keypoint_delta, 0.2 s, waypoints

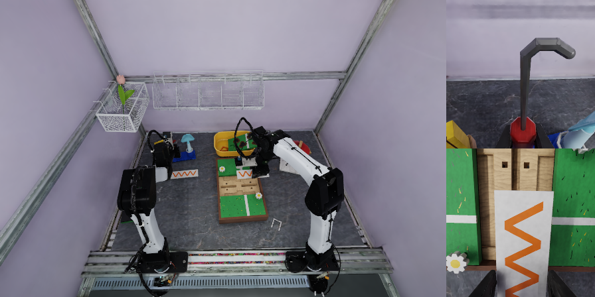R 135 735 461, -26 96 -1, -7 -1 100, 45. L -272 744 655, 2 26 96, 100 -1 -2, 20. Camera 877, -1 77 64, 100 1 0

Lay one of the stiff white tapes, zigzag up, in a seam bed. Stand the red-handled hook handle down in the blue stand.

R500500500499500511501500490 L500506502489501499510501498
